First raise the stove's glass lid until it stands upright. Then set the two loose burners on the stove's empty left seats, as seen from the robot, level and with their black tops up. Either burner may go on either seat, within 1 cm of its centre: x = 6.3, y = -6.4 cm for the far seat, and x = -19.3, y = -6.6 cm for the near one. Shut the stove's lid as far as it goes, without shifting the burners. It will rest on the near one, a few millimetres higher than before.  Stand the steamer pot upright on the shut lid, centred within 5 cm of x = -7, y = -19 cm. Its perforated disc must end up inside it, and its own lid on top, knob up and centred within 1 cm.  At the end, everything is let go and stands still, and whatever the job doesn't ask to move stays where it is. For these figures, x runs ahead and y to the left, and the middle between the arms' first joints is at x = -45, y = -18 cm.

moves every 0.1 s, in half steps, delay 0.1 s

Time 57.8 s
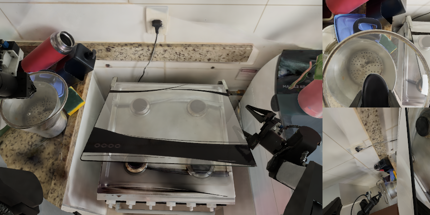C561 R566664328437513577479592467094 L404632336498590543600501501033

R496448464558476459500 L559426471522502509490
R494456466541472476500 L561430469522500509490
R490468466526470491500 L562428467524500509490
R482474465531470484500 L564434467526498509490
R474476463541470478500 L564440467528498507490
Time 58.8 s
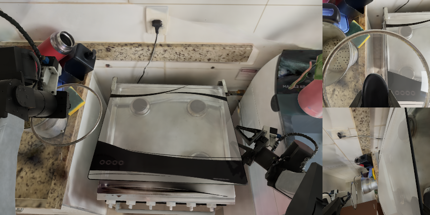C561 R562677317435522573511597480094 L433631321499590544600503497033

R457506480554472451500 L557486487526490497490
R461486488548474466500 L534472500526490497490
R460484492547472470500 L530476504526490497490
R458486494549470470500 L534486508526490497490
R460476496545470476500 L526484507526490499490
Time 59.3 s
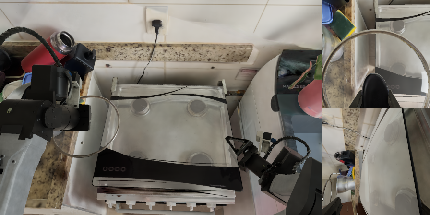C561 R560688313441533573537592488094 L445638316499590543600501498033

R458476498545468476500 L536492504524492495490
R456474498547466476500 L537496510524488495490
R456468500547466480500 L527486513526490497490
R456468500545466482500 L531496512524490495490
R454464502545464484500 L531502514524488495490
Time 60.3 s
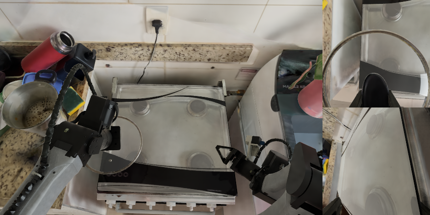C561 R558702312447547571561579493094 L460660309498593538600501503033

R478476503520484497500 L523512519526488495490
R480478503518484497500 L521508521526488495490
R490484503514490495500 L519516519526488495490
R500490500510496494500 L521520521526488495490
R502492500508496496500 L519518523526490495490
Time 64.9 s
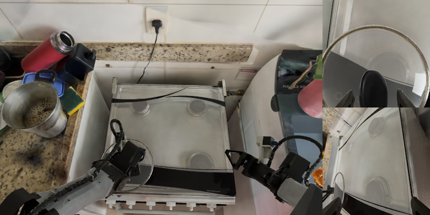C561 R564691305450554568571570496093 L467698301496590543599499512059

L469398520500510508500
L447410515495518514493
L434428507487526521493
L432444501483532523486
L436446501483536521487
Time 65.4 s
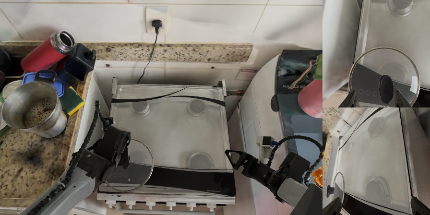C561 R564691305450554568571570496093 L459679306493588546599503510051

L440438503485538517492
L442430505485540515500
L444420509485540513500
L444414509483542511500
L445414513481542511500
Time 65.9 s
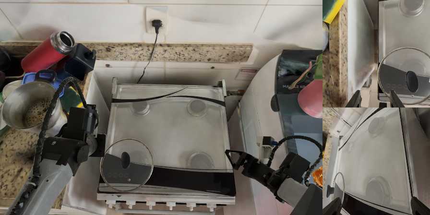C561 R564691305450554568571570496093 L444664309490590542599513496041

L443422515476544509500
L441434517476546507500
L437440519476546507500
L441452519480544505500
L449464521484542503500
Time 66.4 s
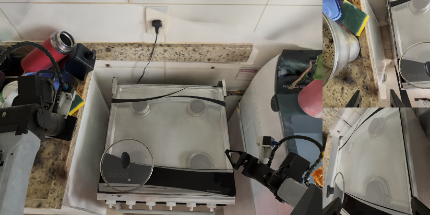C561 R564691305451554568571570496093 L427647316489593535596519478041

L459478516486538501500
L481490511490530499500
L487500515494526496500
L487508517496522496500
L481510521498518496500
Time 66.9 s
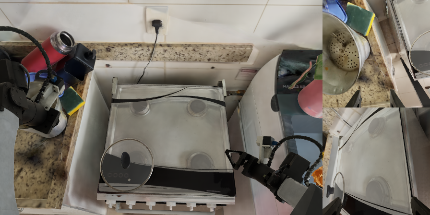C561 R564691305451554568571570496093 L418643318492595529591519462041

L483508523500516496500
L487504525502514496500
L489500527504512496500
L489500527504512496500
L489502525504510496500
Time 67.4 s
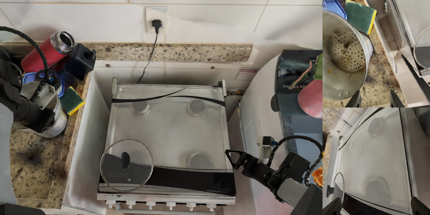C561 R564691305451554568571570496093 L414645319493596527589518458041

L489502527504510496500
L493500524504510496500
L497498522504508496500
L501498520506506496500
L503498518506506496500
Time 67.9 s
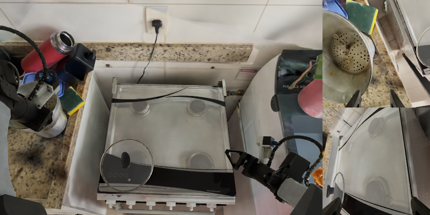C561 R564691305451554568571570496093 L412646320493596526588518455041

L503498518506506496500
L503498518506506496500
L501498516504504496500
L501500512
L500498506
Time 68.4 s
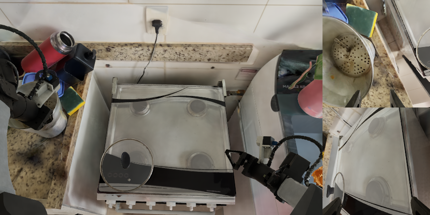C561 R564691305451554568571570496093 L412646322495596528587518454041

hold
hold
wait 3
L496518508
L495536516
L493554524
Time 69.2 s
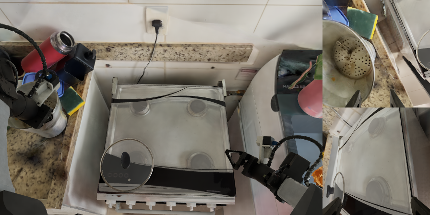C561 R564691305451554568571570496093 L412646323496596529587518454041

L493566526
L495564522
L497554520
L499542514
L501536510
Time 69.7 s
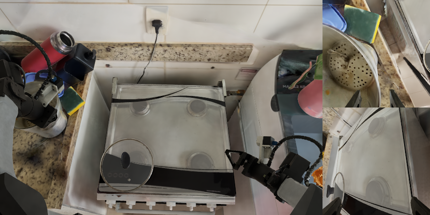C561 R564691305451554568571570496093 L410655328496596529587517454041

L502528504
L504524500
L504520498496498500460
L504520496496498498460
L504520492496498498483
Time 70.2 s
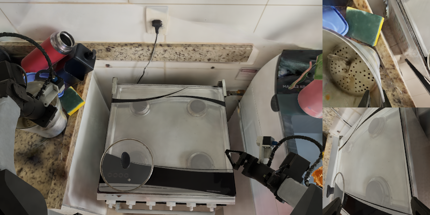C561 R564691305451554568571570496093 L410657329496595530587518454011

L502516494
L504516494
L502516496
L502502494
L502488492
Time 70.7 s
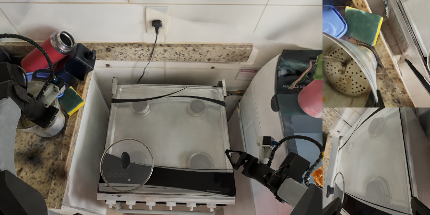C561 R564691305451554568571570496093 L410657329496595530587519454004

L499462488
L497436484498498502496
L493410480504498504496
L489388483512500509496
L512386493519508511496
L538390498523514513496
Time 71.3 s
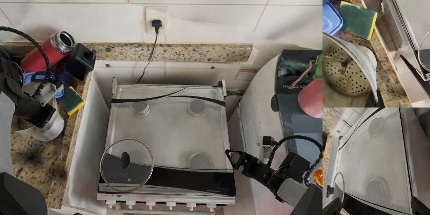C561 R564691305451554568571570496093 L411652325498597525588513454004

L566406503523524513496
L584416508523528513496
L579426512523526511496
L573438510522524509496
L573446508520524507496
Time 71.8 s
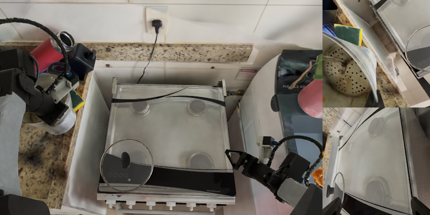C561 R564691305451554568571570496093 L426644325501596527579516441004

L574450506520524507496
L580456506518524505496
L580460506518524505496
L576460506520524503496
L577460508520524503496
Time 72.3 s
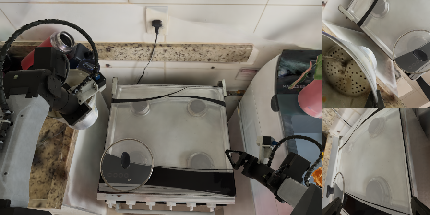C561 R564691305451554568571570496093 L443644325507596527566516426004

L577460514522524503496
L577458520524522503496
L579464526524522501496
L578468532522522501496
L578474536522522499496
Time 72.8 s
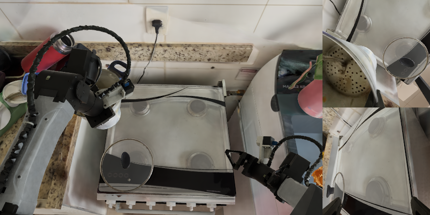C561 R564691305451554568571570496093 L461644324512596525550516415004

L580478538522520499496
L584474540524520497496
L584470540526520497496
L586472536524520495496
L586472532524520495496
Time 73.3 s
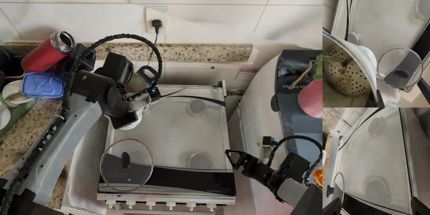C561 R564691305451554568571570496093 L477650324515596521535515407004

L586470528526520493496
L587470522526520493496
L589474518526520491496
L587480516524520491496
L585490510522520491496
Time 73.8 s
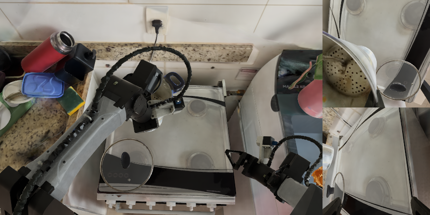C561 R564691305451554568571570496093 L494654322519596520519516403004

L582500504520518493496
L576506500518518493496
L568518503518514493496
L559524509518512491496
L543508518519506489496
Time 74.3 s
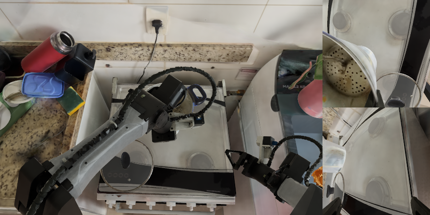C561 R564691305451554568571570496093 L507662316522596517505516401004

L531504528519502489496
L526500535521500487496
L524492537521498487496
L519494529518498491496
L517490525514498491496
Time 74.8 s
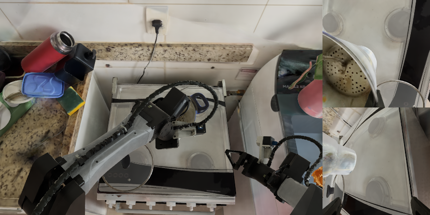C561 R564691305451554568572570496093 L509671315522596516503516401004

L515492523514498493496
L515490523512498493496
L513488519510500494496
L509492514508500496496
L504496508504500498496
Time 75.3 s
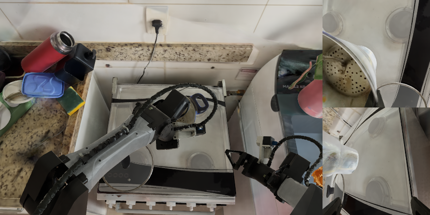C561 R564691305451554568572570496093 L509673315523596517503517402004

L502500504502498500496
L500504500500498502496
hold
hold
hold
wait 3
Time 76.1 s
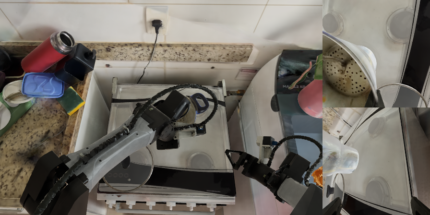C561 R564691305451554568572570496093 L509673315523596518504518402004

hold
hold
L498502500500500500536
L498502500498500500536
L498500498498502500524
L498496498
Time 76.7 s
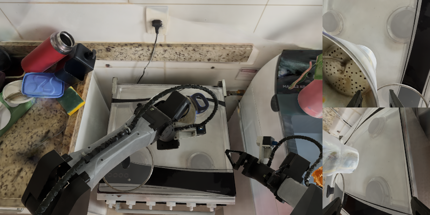C561 R564691305451554568572570496093 L509674316522596518504518402039

L500494498
L500494498
L494460490
L485428483
L475412477502486494500
L467404476503472490500
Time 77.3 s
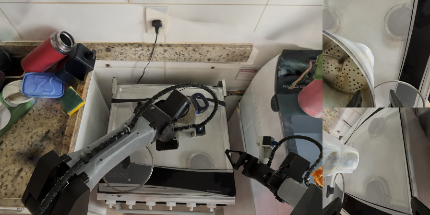C561 R564691305451554568572570496093 L508671314520597516504516401039

L457432472503456488500
L451466472501448490500
L445500473499442490520
L445514477499440490520
L449512483503438486510
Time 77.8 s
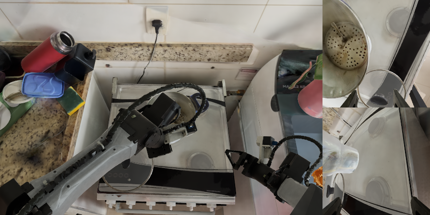C561 R564691305451554568572570496093 L500664307521596520528514405054

L453508490509436484500
L454508492511436481500
L454510494513436481500
L454510494515436481500
L454510496515434481500
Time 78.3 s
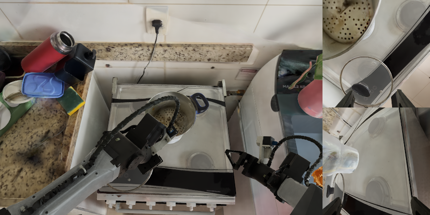C561 R564691305451554568572570496093 L490670300518595527559512420059

L456508500515434483500
L456508502515436483500
L458508504513436485500
L458510502511436485500
L460510504511436485500
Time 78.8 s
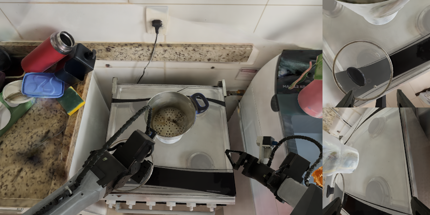C561 R564691305451554568572570496093 L480675296512593535585509448059

L460512504511436485500
L462512506509436486500
L462512508509434486500
L462516510511434485500
L464520510511436487500
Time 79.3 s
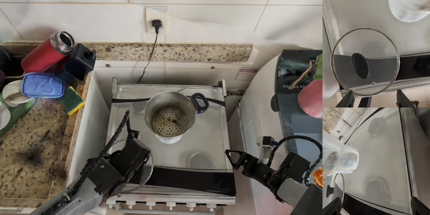C561 R564691305451554568572570496093 L474680294504592538598504481059

L473512513512452491500
L479510519512462493500
L481512523510472496500
L481518521508476498500
L483516519508480500500
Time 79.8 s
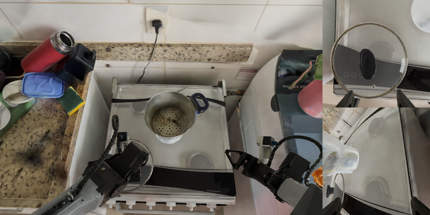C561 R564691305451554568572570496093 L471684294499592540600499504059

L487512519510482499500
L485512519510484499500
L485512519508484500500
L485512517508484500500
L489506515508488502500
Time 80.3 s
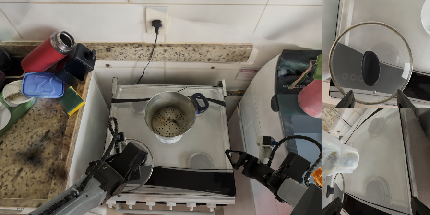C561 R564691305451554568572570496093 L469688295498591540599497512059

L489500513508490502500
L489496511508492504500
L489496511506494504500
L486496509506494504500
L488496509506494504500
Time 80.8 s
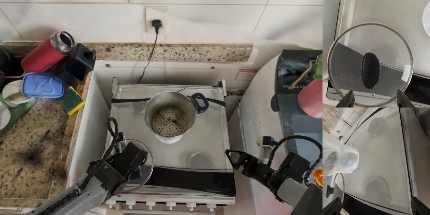C561 R564691305451554568572570496093 L469689296498591541599496514059

L490498506504494504500
L492498504
L496500502
hold
hold
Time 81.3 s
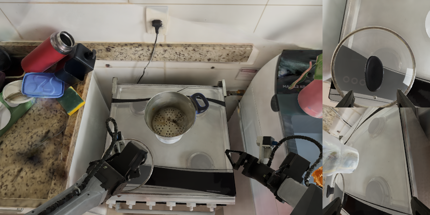C561 R564691305451554568572570496093 L468689297495590543599497517059

hold
hold
L498514506500504500500
L497528512500506500500
L495538516502510500500
L501540522502514498500
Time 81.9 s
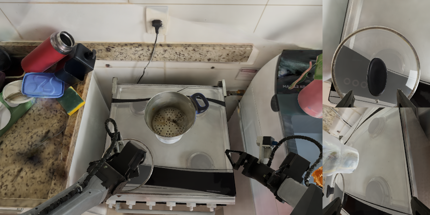C561 R564691305451554568572570496093 L466693298493590543598499518059

L509534526504514496500
L515530529504512494500
L517522527504512494500
L517516523504510494500
L517508515504510494500
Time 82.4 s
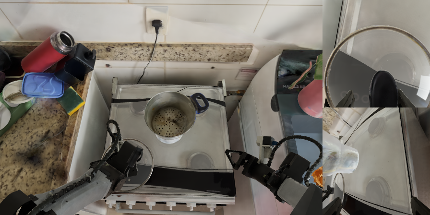C561 R564691305451554568572570496093 L464699301493590543599500516059

L516502509502508496500
L512500505502508496493
L512500501500506496493
L510500501500506496486
L510500499498506498486
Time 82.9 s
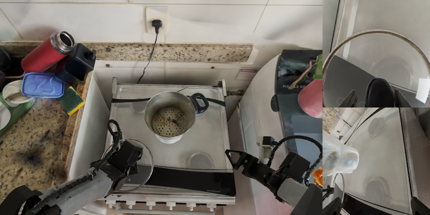C561 R564691305451554568572570496093 L465700302495589545599498515050

L508500500498506498486
L506500500498504498486
L504500500498504500486
L500500498498502500486
L502500500498502500493
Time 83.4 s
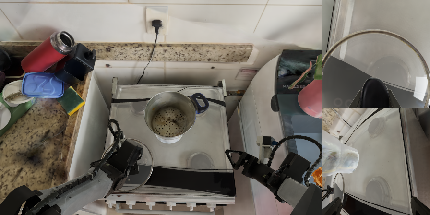C561 R564691305451554568572570496093 L466700303497589545599497513033

L500500498498502500493
L504482508504500498493
L507464518508500498490
L501432518510500496490
L493402516512498495490
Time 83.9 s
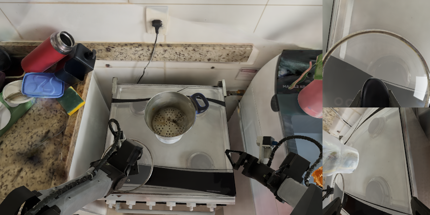C561 R564691305451554568572570496093 L466699301497591542599498511033

L483376519516498495490
L477362523518500497490
L469358520514502499490
L461358514510506501490
L463352514510510503490
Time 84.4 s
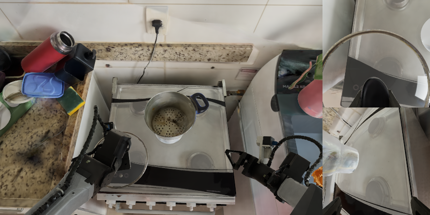C561 R564691305451554568572570496093 L462680303499589546599496511033

L467344516512514503490
L491342522514518501490
L510340530518522499490
L544356542518526497490
L571374552518526495490
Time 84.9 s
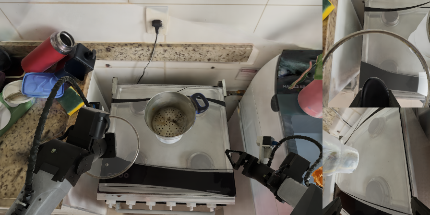C561 R564691305451554568572570496093 L458653306502588548600496502033

L581404556516522495490
L587422554516520493490
L581428554518516493490
L554438543518508491490
L557438549520506491490
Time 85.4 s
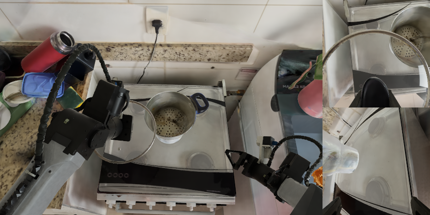C561 R564691305451554568572570496093 L472643314509589545599497485033

L565438553520508491490
L581436564520512491490
L565440553522508491490
L563448551520508491490
L567454553518508493490
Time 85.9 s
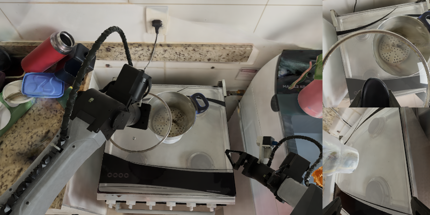C561 R564691305451554568572570496093 L483641321513589543597497477033

L581456562516512493490
L587468566514514493490
L583478560512514493490
L579482554512512493490
L560476541514508493490
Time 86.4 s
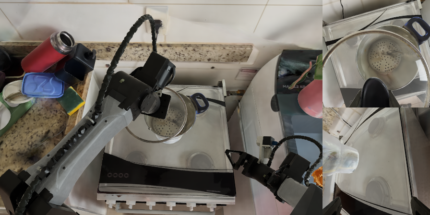C561 R564691305451554568572570496093 L497644329514591539595499468033

L548480534514506491490
L537480528516504491490
L538482532516504491490
L540482534516504491490
L538480534517502489490
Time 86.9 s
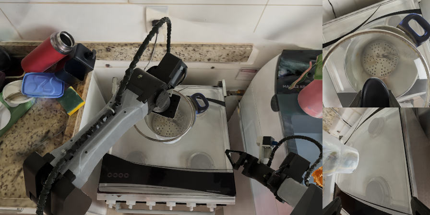C561 R564691305451554568572570496093 L502650332513593534593500464033

L536472532517502487490
L534466532519502487490
L534468530519502487490
L534472530517500489490
L533474528517500489490
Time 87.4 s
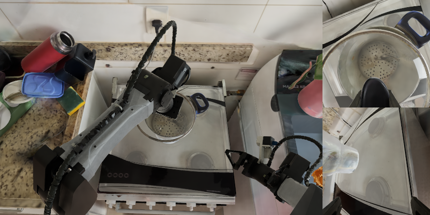C561 R564691305451554568572570496093 L504654333513593533592500462033

L531470528517500489490
L527462527517500487490
L525458527519498487490
L523456525519498487490
L523456527519498487490
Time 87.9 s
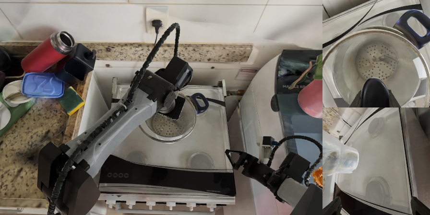C561 R564691305451554568572570496093 L506656333513594532592500461033

L521456525517498489490
L519458523517498489490
L515464517514498491490
L507476512510498494490
L498482506506496498490
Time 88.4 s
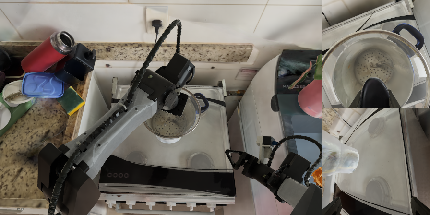C561 R564691305451554568572570496093 L509653336518591537592499460033

L496486502
L496486502
L498490500
L498490498
L498492498
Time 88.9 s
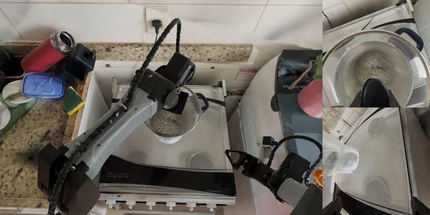C561 R564691305451554568572570496093 L509652337517590539592499461033

L498494496
L498496498
hold
hold
hold
